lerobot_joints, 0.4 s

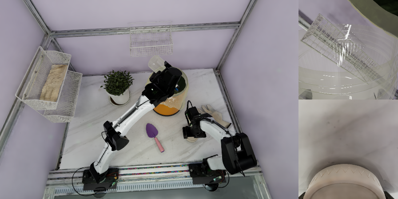R joints 14 82 41 -49 0 15, 198 -252 18, -2 0 -100, -1 -100 0, 79. L joints -52 130 145 -40 -53 117, 458 -64 367, 96 6 -26, -22 72 -65, 77. Camera -90 11 983, 51 -1 -86, -5 -100 -2
{"right_j1.pos": 14.1, "right_j2.pos": 81.9, "right_j3.pos": 40.6, "right_j4.pos": -49.1, "right_j5.pos": -0.2, "right_j6.pos": 14.8, "right_grip.pos": 82, "left_j1.pos": -52.0, "left_j2.pos": 130.4, "left_j3.pos": 145.1, "left_j4.pos": -39.6, "left_j5.pos": -52.9, "left_j6.pos": 117.5, "left_grip.pos": 80}

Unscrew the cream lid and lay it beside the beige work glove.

{"right_j1.pos": 14.3, "right_j2.pos": 81.9, "right_j3.pos": 40.6, "right_j4.pos": -49.1, "right_j5.pos": -0.2, "right_j6.pos": 14.9, "right_grip.pos": 100, "left_j1.pos": -52.0, "left_j2.pos": 128.7, "left_j3.pos": 141.4, "left_j4.pos": -36.8, "left_j5.pos": -52.8, "left_j6.pos": 79.7, "left_grip.pos": 37}
